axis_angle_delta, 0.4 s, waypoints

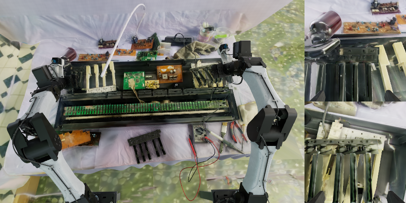R 586 -300 122, 52 12 -84, 22 -97 0, 79. L 579 474 104, 79 -4 -61, -4 -100 1, 78. Camera 58 43 842, 44 0 -90, -2 -100 -1

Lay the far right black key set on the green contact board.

right position: 3.1 1.2 -4.9; rotation: 0.48 -0.50 0.72 1.1; gripper: 7.8
left position: 3.1 -0.2 -4.8; rotation: 0.29 -0.95 0.10 1.0; gripper: 7.8
